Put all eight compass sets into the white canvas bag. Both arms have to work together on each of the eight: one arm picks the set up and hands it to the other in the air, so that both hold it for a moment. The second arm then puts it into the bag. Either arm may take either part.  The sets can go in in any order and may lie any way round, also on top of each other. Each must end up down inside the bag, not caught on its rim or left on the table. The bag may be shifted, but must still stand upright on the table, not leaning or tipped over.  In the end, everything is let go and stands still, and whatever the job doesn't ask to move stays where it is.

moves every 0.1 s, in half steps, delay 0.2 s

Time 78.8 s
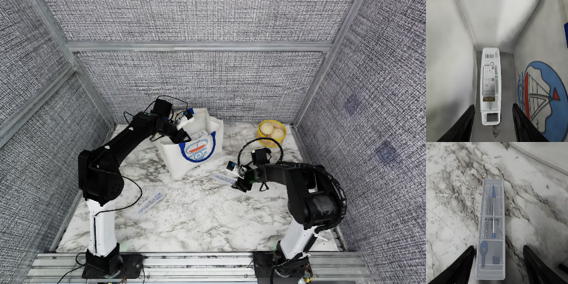C551 R530696348444579523536498593063 L472658388552578534559496419052

R502538480489502495460 L490388502517514480500
R502534472484502496464 L491382497528512477500
R499530463482500499464 L491376495536510474500
R496492460482496499464 L491382466539510474500
R493452455482494502490 L493394446540510472500
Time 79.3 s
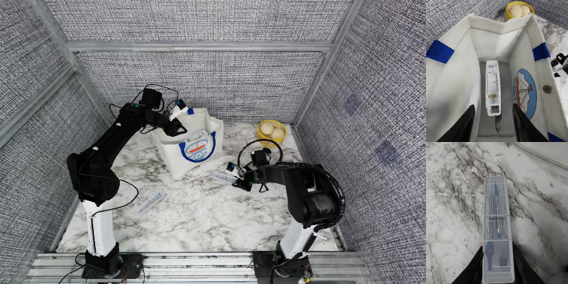C551 R529696348443579523536498593037 L469641389561569538556496417052

R481404457489486506490 L490426418539516479500
R465364470500476508490 L488442408541524484500
R440340481510464515490 L482464403539530491534
R423340479512454517490 L477480403538536498534
R407362472509446517490 L475500399534540502518
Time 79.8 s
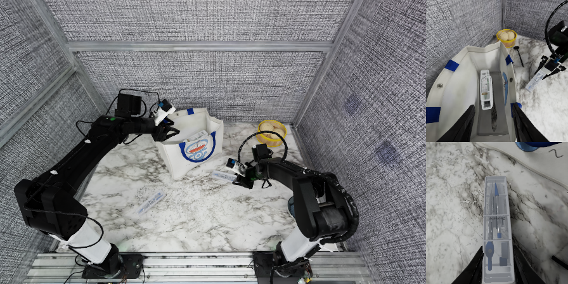C551 R527682345441579519531500595037 L465626372572552546550507414060

R400378471506440517490 L474512397530542506500
R395382482513442515490 L473514410531536508500
R395386497519444515490 L470512424531528511500
R401392508523452514490 L503514450527520509500
R406394518526460514490 L533514474521516509500
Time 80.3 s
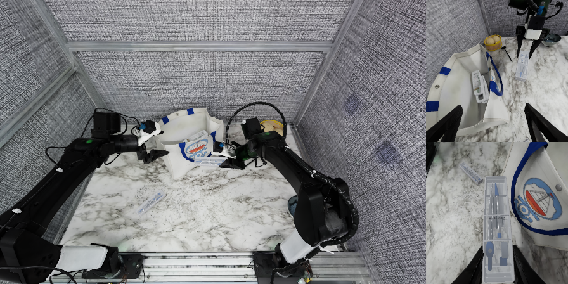C551 R509650348430570511499484599037 L458625351579545541533525409085

R421414513520472508490 L561526500510512507500
R432434504514482505490 L573536520500508506500
R450464491503490503490 L561532528497504503500
R463484487497494500490 L552528533
R479504493494498497490 L537516527499500501488
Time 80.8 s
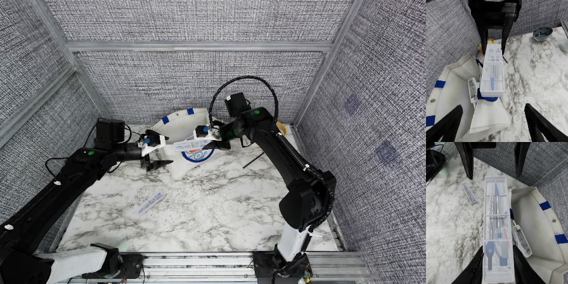C551 R493627352423563509480462591037 L466627345581544538523536409085

R486514500491500497490 L532506522500500500488
R494524503490502496490 L519496515500500500493
R496528504489500497490 L510490510501502499500
R496524504491500497490 L507490510
R496522504493500499490 L507492510
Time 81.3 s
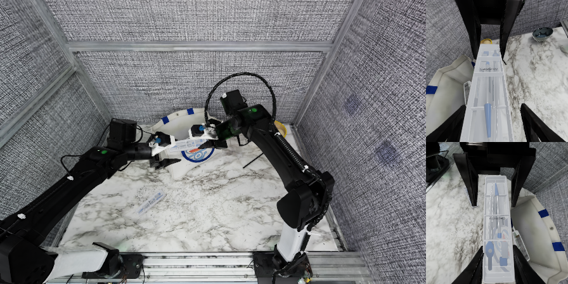C551 R490625351422563507478462590037 L471629347582545537522534409074

R494518503494500500490 L507492510
R493516504 L507494510
R492516503 L507494510
R492516503 L507494510
R492516503 L507494510
R493516504 L507494510
R493516504 L507494510
R494516503 L506498508
R494516503 L504504504
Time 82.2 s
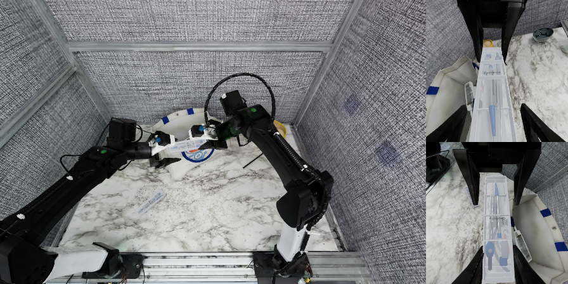C551 R490625350423563507478463590037 L472628347582544537522535409074

R494516503 L504506501
R494516503 L503504500
R494516503 L503504500
R494516503 L503504500
R494510503 L503504500
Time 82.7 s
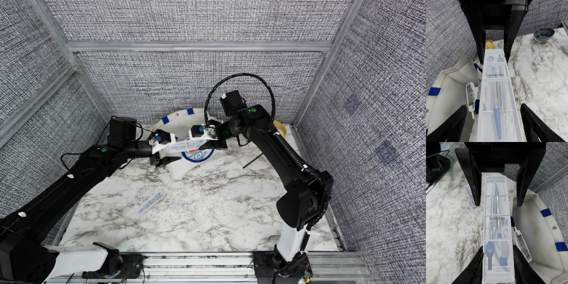C551 R490626351423563506478464590037 L472628348582544537522535409074

R496504502 L503504500
L503502500
hold
hold
hold
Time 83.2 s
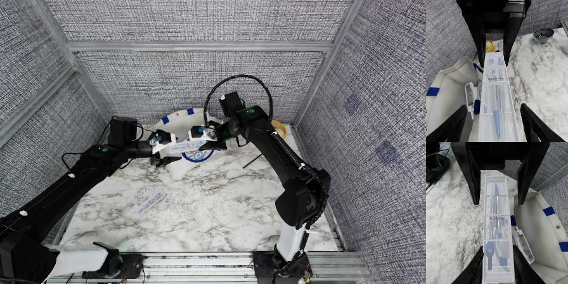C551 R490628351423564506478465591037 L472628348582544537522535409074

hold
hold
L491502489
L481504482499502501500
L478504482499502501483
L477502484500500500483
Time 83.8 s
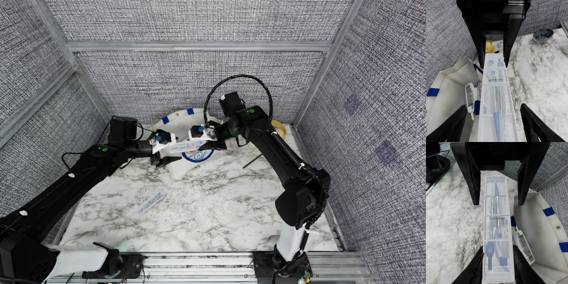C551 R490628351423563505478466591037 L472628348582544536521535409074

L481496488501500499460
L487492490504500498460
L490500496501500499460
L492502503501496501467
L492502503501498501467
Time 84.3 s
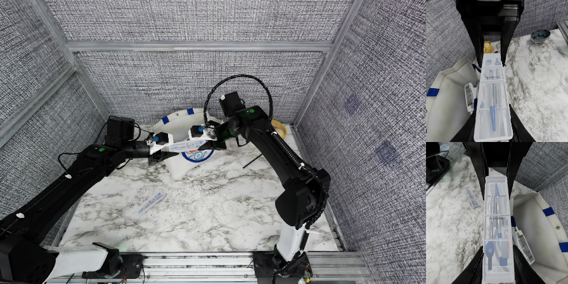C551 R490628351423563506478465591037 L471627347583544535520535408034

L492502503501498501467
R501500499500500500531 L492502503
R501500499500500500531 L492502503
R501500499500500500527 L490502502
L492502503
L494502500
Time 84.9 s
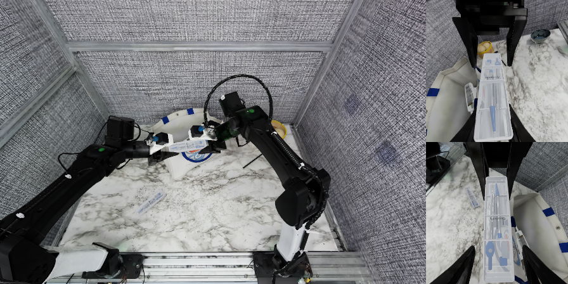C551 R489628351422563505478466591066 L471627347583544535520535409034

hold
hold
R525500485497494497508 L476502479494502500490
R550500471493486496508 L455502460490504499490
R588500518503500494505 L421490499484480499490
R616494572514514494500 L402478539483458498490
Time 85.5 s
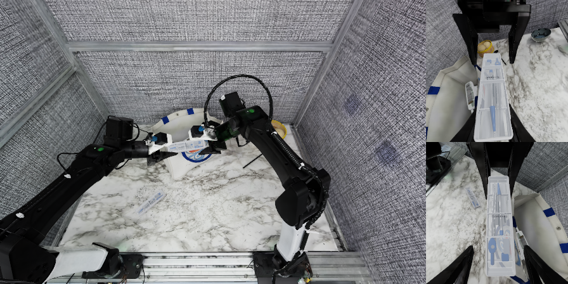C551 R490628350423563504477466591071 L468628347582545535521534408034

R560524550517518485500 L449478585472446498490
R494562500512514479500 L501482615460440498490
R421596447505506472500 L546518619445448503490
R392586433506506473500 L558552610434454509490
R390574447509508476500 L545580612435464516490
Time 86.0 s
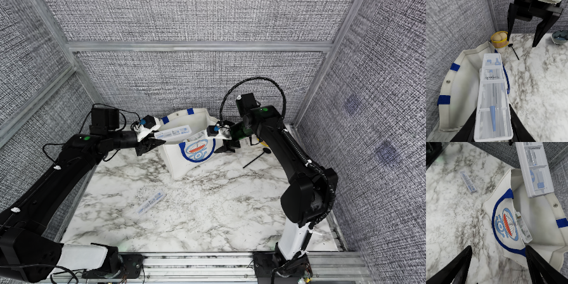C551 R501636355428569509480467592074 L459623359573549548542523412034

R394582457507512476500 L535594617440472520490
R392578457501508479500 L528600624464480518490
R384578453497504480500 L530600622482486516490
R388588440481498479500 L526598569492488514490
R392584427473494479500 L526586531499488510490
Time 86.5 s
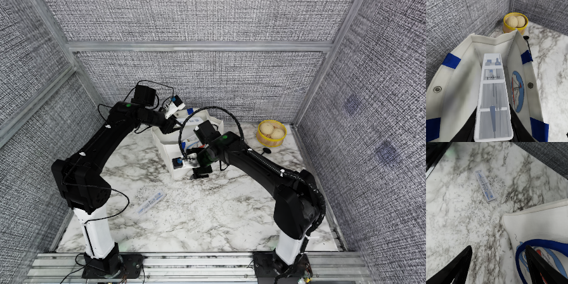C551 R476654337439579503468472591074 L469637388561568541555501417034

R387570427466488487500 L518566493499490510490
R385564423459482491500 L514544483502492507490
R387572447460482495500 L508498491510494501490
R395582466465482497500 L501480493508494500490
R422584489476488496500 L497490497503494500490
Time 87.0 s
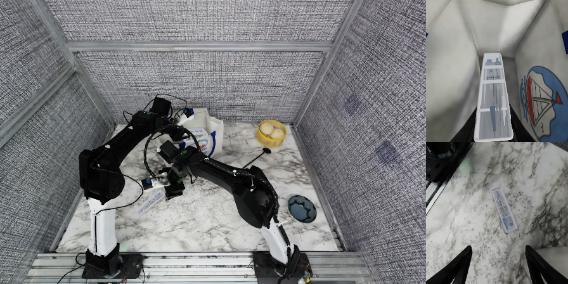C551 R451671323447583481456492589074 L473657391555575538558499418034

R445580503483490498500 L497502500497496500490
R473558508489494497500
R483538512494496500500
R496516510497498500500
R499500510501500501500
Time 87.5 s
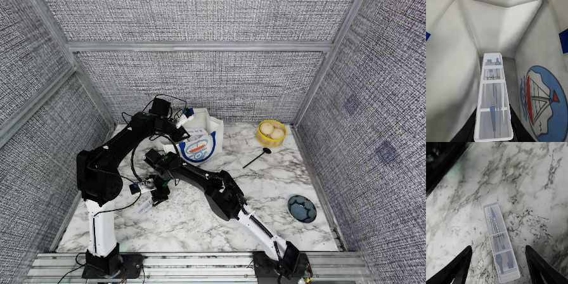C551 R435687323449580468450502587074 L472656391554574539558500419034

R502496507
R503498506
R503498506
R503500506
R503498506
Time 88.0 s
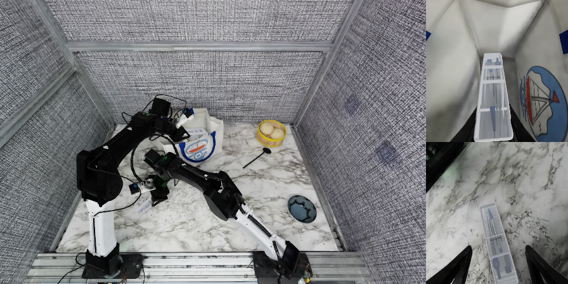C551 R434688323448579468450502586074 L472656391554574539559499419034

R503498506
R503500506
R503498506
R504498504
R503500506
R504500504
R504500504
R503498506
R503518508 L500502500501500501514
R502538510 L500502500501500501514
R499548507 L500502500500500500513
R500560500
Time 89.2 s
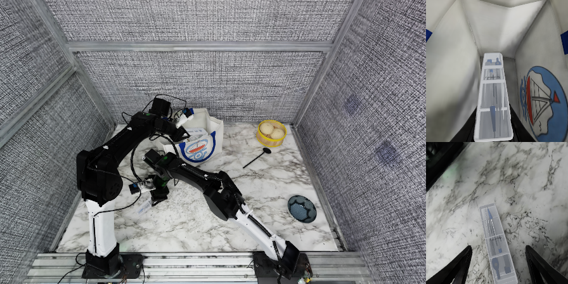C551 R434688324448579468450501586074 L472656391554575539560499420040

R500564497
R497562494
R498564496
R506568494497502494500
R513568493497502489500 L503500497
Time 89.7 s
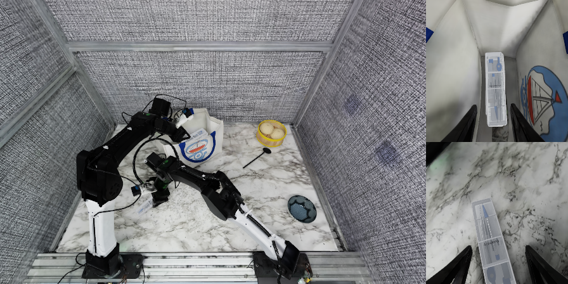C551 R433695324447579469450500586074 L472656391553575539560500420046

R518572493498502484500
R527576492498502479472
R531582491497502477472
R527576492498502479460
R527570492498502479460
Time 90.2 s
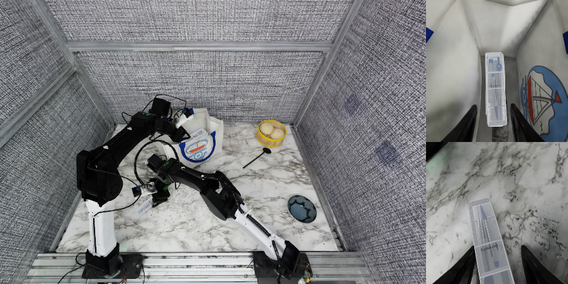C551 R432697324445577468450500586054 L472656391553575539560500420046

R524564495500502480465
R524560498500502483465
R514524497500500489465
R506488497500500494490
R513474490501502493490 L495498482493508502500
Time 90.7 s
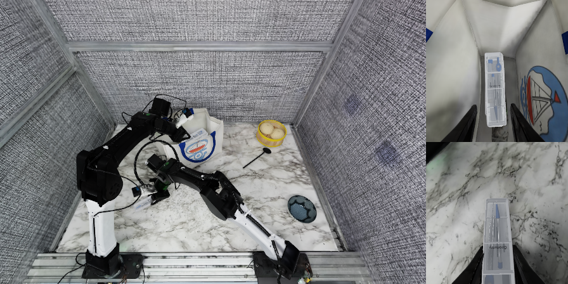C551 R432697324445577467450500586036 L472656391554575539560499420046

R518460484503502494490 L491494466484514502500
R529424484513504498490 L489456471491518497500
R536384485521506504490 L491416483503518491500
R550340509534508516490 L486388500517510480500
R556312534543508527490 L480374506525502474500
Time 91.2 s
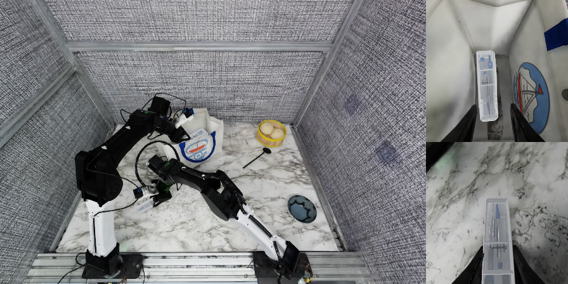C551 R437695321448579466450504586036 L473653388557575533555495417046

R576320551545508532490 L476368482530494465500
R593342564543510530490 L474350461539488457500
R605370567535506528490 L469368423541490457500
R605382561527502526490 L467384410547496459500
R599378562523496525490 L461420399552506472539
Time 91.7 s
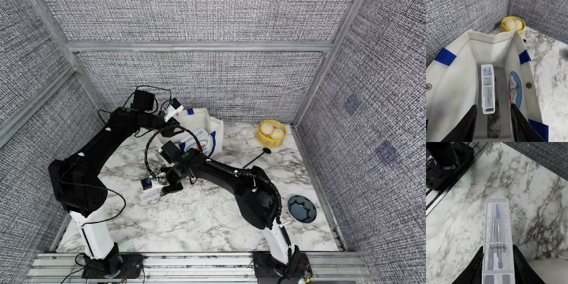C551 R452665324436575484455481587036 L468635382567561542556495417046

R599372559518494525490 L460444398555514480539
R592378560513494521490 L457464395558522489521
R585382565510496521490 L457474392561526494500
R562388551510496518490 L458476391565530499500
R546402536510496515490 L459480389568532501500
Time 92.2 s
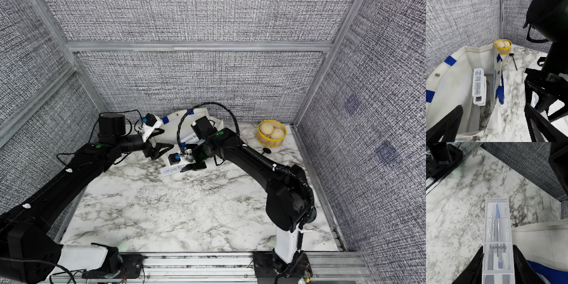C551 R473645341426567495463466586036 L459627357577538551553506415085

R517424505507494510490 L451480412569516508500
R495446482503494506490 L442482433571500513500
R491472478 L495498476551496510500
R493486482 L550514512530500506500
R500494489499498499490 L586506538516506504500
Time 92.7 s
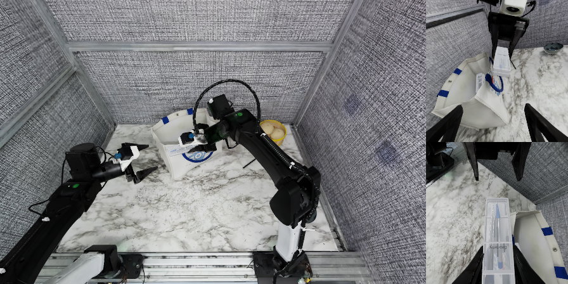C551 R480628349420560501467456583036 L449627337581521555546536419085

R503500491500500497490 L585498553510500501500
R503500494 L563490552508494500500
R503498494 L552472544513492498500
R503498494 L536466537513492498489
R503498494 L528472532510494498489
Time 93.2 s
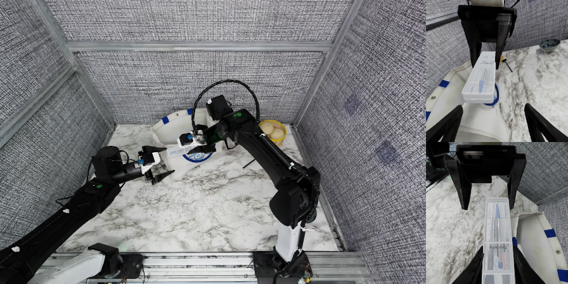C551 R479629347421561500466457584036 L465633340585521548537541417085

R503498494 L513472521508496497493
R503498494 L502470510508498497500
R503498494 L499470507508498497500
R501498496 L499470507508498497500
R501498496 L497470509507496498500
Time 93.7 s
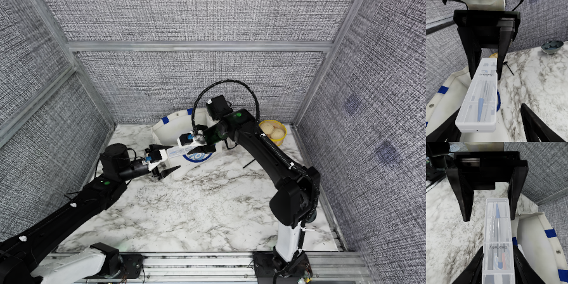C551 R479629347421561499466457584036 L470632342585520548537542417074

R503496497 L497470509507496498500
R501496499 L497470509508496497500
R501496499 L497472509507496498500
R501496499 L497474509507496498500
R501496499 L497474509507496498500
R503496500 L497474509507496498500
R503494500 L497474509507496498500
R503494500 L497474509507496498500
R501494499 L497476509507498498500
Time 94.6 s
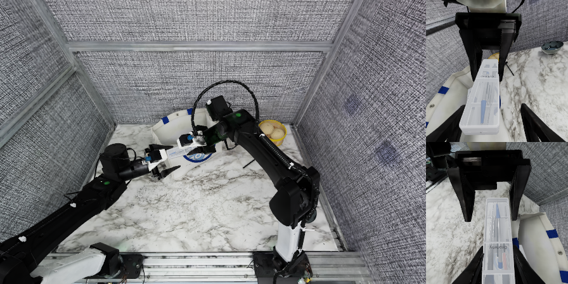C551 R479629347421561499466458584036 L470632342585519548537542417074

R503494500 L499484507
R503494500 L499492504
R503494500 L499498504
R503494500 L499498504
R503494500 L499498504
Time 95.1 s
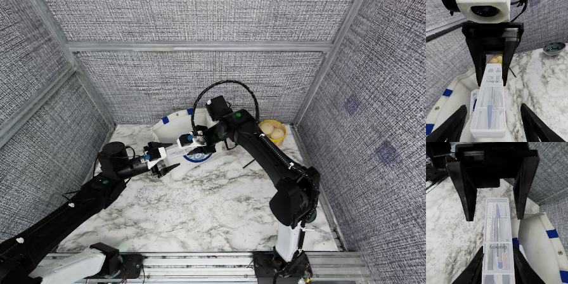C551 R479629347421562499466458584036 L470629342585517549538544419074

R503494500 L499498504
R501494499 L499498504
R501494499 L499498504
R501494499 L500498503
R500494497 L499498504
R500494497 L499498504
R500494497 L499498504
R500496497
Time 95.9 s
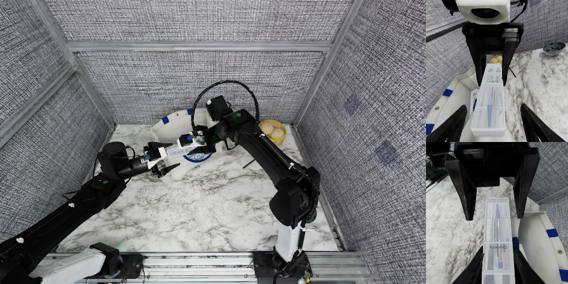C551 R479629347422562499466458584036 L470629342585517549538544419074

R499496499
hold
R500496500
R500496500
R500496500
R500496500
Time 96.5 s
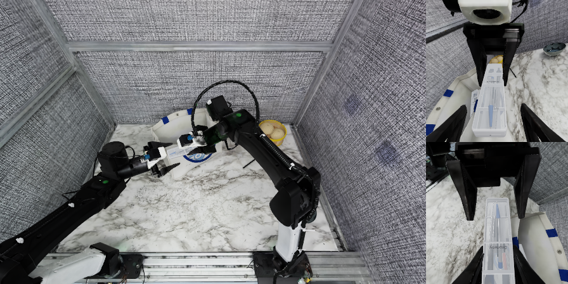C551 R479629347422562500466457584036 L470628342585517549538545419074

R500496500
R500496500
R500496500
R500496500 L500502500500500500460
R499496499 L500502500500500500460
R500496500 L500502500500500500460
L501502499499500501464
L500502497499500501466
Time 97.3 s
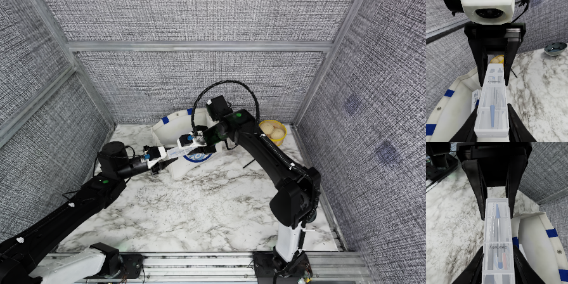C551 R480629347422562499466457584036 L470628343585517550538545419035

L499502499499500501467
L499502499499500501467
hold
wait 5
R500498500500500500531 L499504499
R500498500500500500531 L499504499
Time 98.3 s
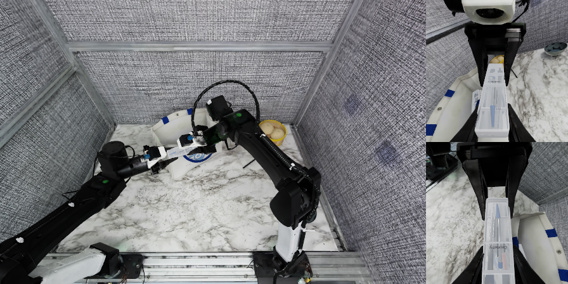C551 R480629347422562500466457584036 L470628343585517550538545419034

R500498500500500500527 L499504499
hold
hold
hold
L501496499
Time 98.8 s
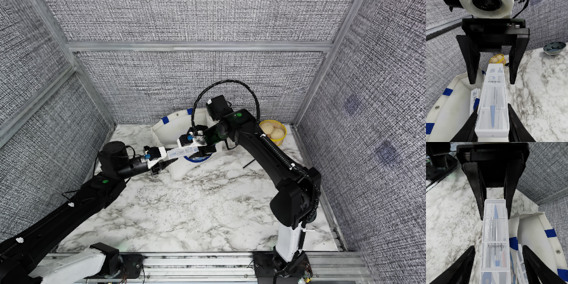C551 R480628347421562500466457583066 L470629342585518549538544418034

R527504492494494497520 L484502476496506496490
R555508486490488496520 L468506453489510495490
R586508500489488497511 L426488479477488486490
R609510516487492499500 L400474509467466479490
R611500517493498502500 L435496562442458480490
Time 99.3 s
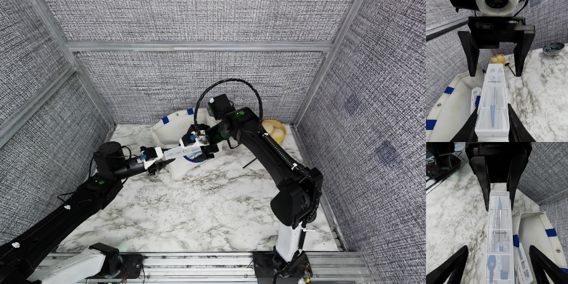C551 R484627346422563498464457583085 L466628341585518550539543418034

R603494510496498504500 L484520598419460481490
R575508494494498503500 L525542613414478498490
R553508482493496502500 L539566609414490515490
R525508477493496502500 L542560609436508533490
R509510476492494503500 L549540614456522541490
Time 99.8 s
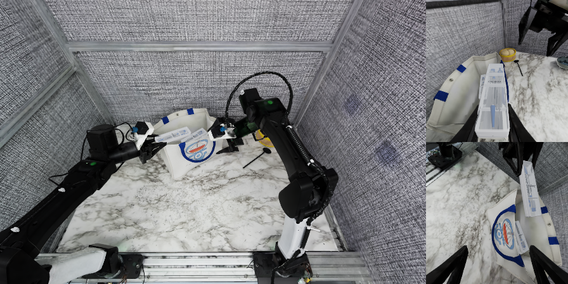C551 R505625352422562502467456583086 L458625358575531559558512419034

R501514487492496503500 L551548623475518540490
R499516499493498502500 L554566626484508537490
R499516499493498502500 L547608578478494526490
R499516499493498502500 L541628542473484516490
R498518496492498500500 L524616504472484509490
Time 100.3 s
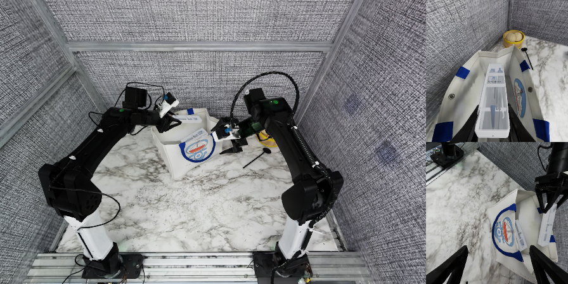C551 R507624351422562502466454582086 L468630389569555547552508415034

R498518496492498500500 L518588495477484503490
R498518496492500500500 L509552503489490500490
R500518497492500500500 L500530506493494499490
R500518497492500500500 L500518506
R500518497492500500500 L503516506
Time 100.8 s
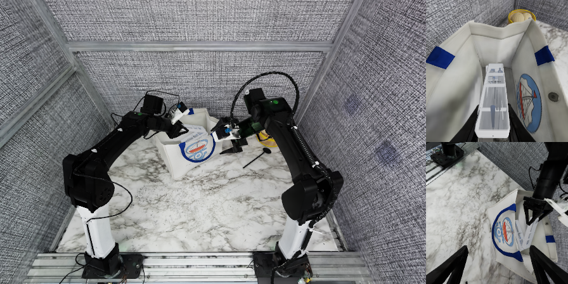C551 R507624351422562502466454582086 L472646390561565544558501418034

R500518497492500500500 L504516504
R500518497492500500500 L504516504
R500516497492500500500 L504516504
R499510499493500502500 L504516504
R499506499 L504516504
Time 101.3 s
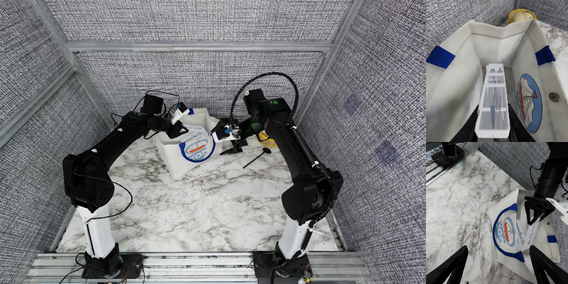C551 R507625351422562501466455583086 L472646390561565544558501418034

R499506499 L504516504
R499508499 L504516504
R499508499 L503516503
R499506499 L501514501
R497506500 L501510499
R497506500 L501508499
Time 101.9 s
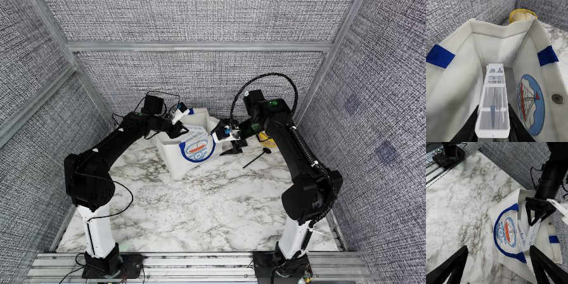C551 R507625351422562501466456583086 L472647391561565545558501419034

R497506500 L501508499
R499506501 L500508497
R499506501 L501508496
R500506500 L501508496
R497506500 L501508496
R497506500 L500508497
R497506500 L500508497
R499506501 L501508496
R500506500 L503508497497500500514
R500506500 L503508497497500500514
R500506500 L500508497497500500513
R499506501 L500508497
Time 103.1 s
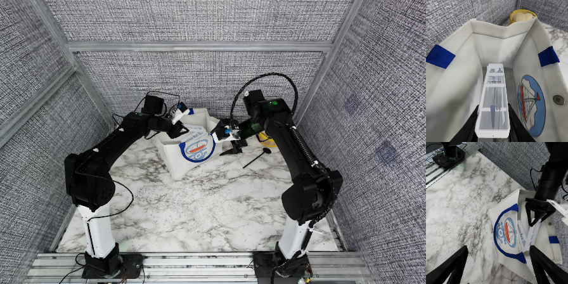C551 R507625350421562501466456583086 L472647391561565545559500419040

R499506501 L500510497
R499506501 L501510496
R499506501 L498510496
R499506501 L498510496
R499506501 L503480491503506489500
R499506501 L507452487507514476500
R499506501 L497404486519514463500
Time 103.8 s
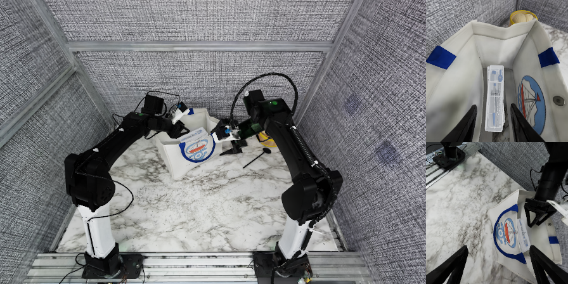C551 R507625350421561500466456583086 L472646391562564545559500419047

R500506503 L479354488533510451500
R500506503 L451338470540502450500
R500506503 L438334452546498450500
R499506501 L444372440540498458500
R499506501 L454408444532498467500
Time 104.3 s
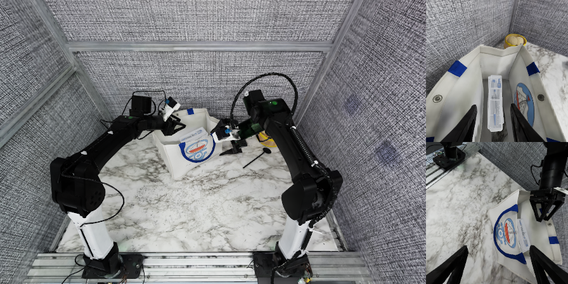C551 R507625350421561500466456583086 L467635390574545549557496418047

R500506503 L471442461522500477523
R500506503 L480460469515500484523
R499506501 L488460483514500491513
R499504501 L493456487513500495500
R499504501 L496456490513500498500
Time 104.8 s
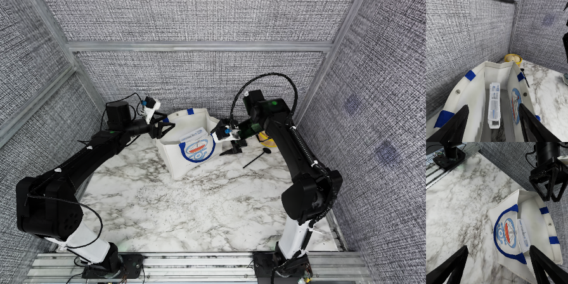C551 R507625350421561500466456583086 L459625382578526557559497420069

R501504501 L497462489510500498500
R500504503 L497464489510500498500
R500504503 L497464489510500498500
R499504501 L495466487508500500500
L495466487507502498500
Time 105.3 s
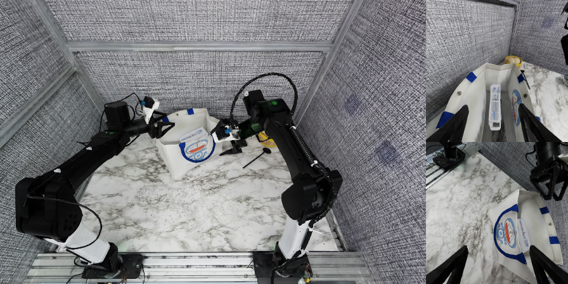C551 R507625350421561500466456583086 L459624383578524557559498420069

L495468487507502498500
L495468487507500498500
L495468487507500498500
L495468487507500498500
L495468487508500500500
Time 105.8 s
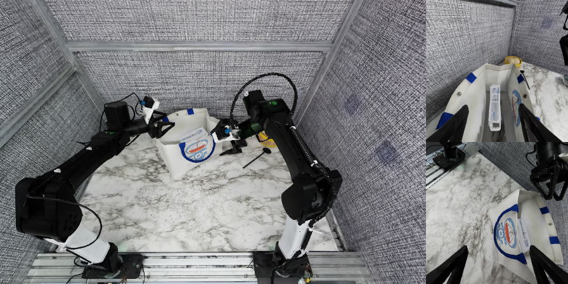C551 R507625351421561500466456583086 L459623383579523557559498419069

L495468487508500500500
L495468487508500500500
L495468487508500500500
L495468487508500500500
L496472490506500500500
L497484494
hold
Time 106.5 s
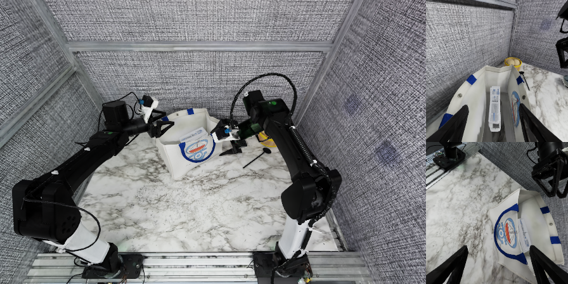C551 R507626351421561500466457583086 L459620381579522558559500419069

L499504501
L499504501
L499504501
L499504501
hold
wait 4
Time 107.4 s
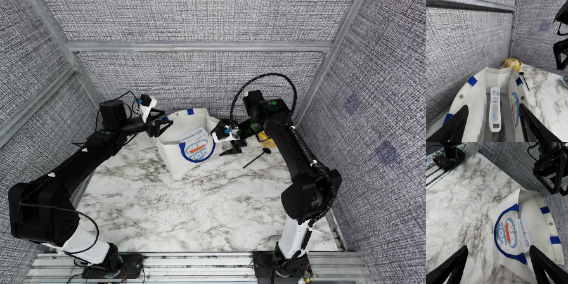C551 R507626351421561500466457583086 L458619381579521558559500420069

hold
hold
L500504503
hold
hold
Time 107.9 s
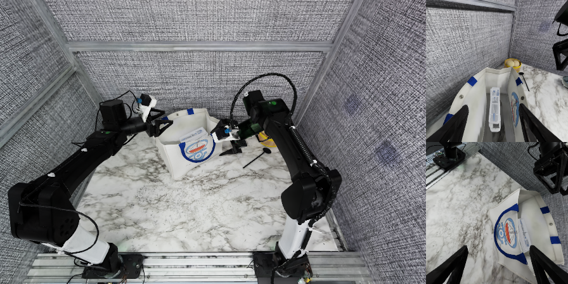C551 R507626351421561500466457583086 L459619381579521558559500419069

L501504501
L501504501
L500504503
L500506503
L501504501
